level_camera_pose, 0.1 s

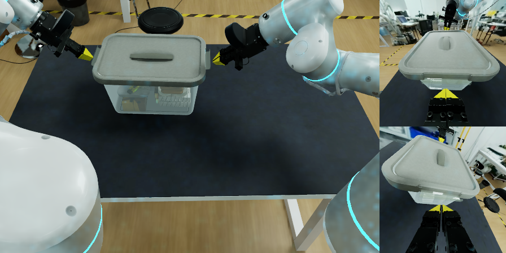R 88 634 811, -70 68 21, 3 -26 97, 0. L -315 632 823, 71 71 -2, -3 0 -100, 0. Camera 795, 1 76 65, 100 -1 0
R522658453430568521503474597000 L421658456571571498497500400000

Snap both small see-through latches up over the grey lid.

R520657453430568521503474597000 L423657456571571498497500400000
